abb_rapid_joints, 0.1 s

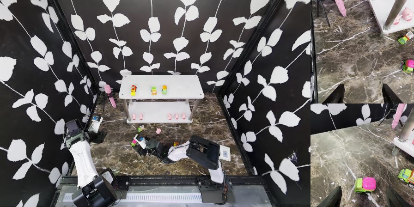R joints 67 117 52 43 5 2, 222 171 74, 45 82 -36, 87 -48 0, 67. L joints 35 60 51 -53 29 42, 245 379 179, 62 -16 -77, -24 -97 0, 57. Camera -110 60 906, 63 -1 -78, 0 -100 1
T_ROB_R: MoveAbsJ [66.6,117.1,52.3,43.4,4.8,1.7], vmax, fine, tool0;
T_ROB_R: g_MoveTo 67.3;
T_ROB_L: MoveAbsJ [35.0,59.7,50.8,-52.5,29.0,42.4], vmax, fine, tool0;
T_ROB_L: g_MoveTo 57.2;

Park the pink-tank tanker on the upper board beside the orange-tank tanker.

T_ROB_R: MoveAbsJ [66.9,119.6,53.4,46.1,6.9,2.7], vmax, fine, tool0;
T_ROB_L: g_MoveTo 57.9;
